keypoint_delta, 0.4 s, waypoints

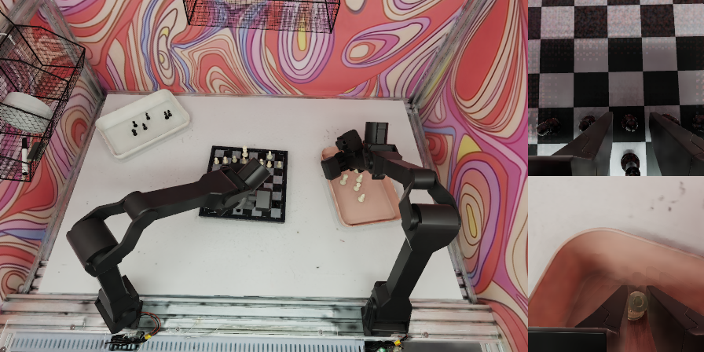R 247 817 557, -32 75 58, 87 0 49, 9. L -58 798 403, 4 89 45, 99 1 -10, 23. Camera 848, 1 86 51, 100 -2 0

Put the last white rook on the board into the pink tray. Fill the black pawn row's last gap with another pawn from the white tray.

R499482499485501492515500508 L483465499503500496512500500
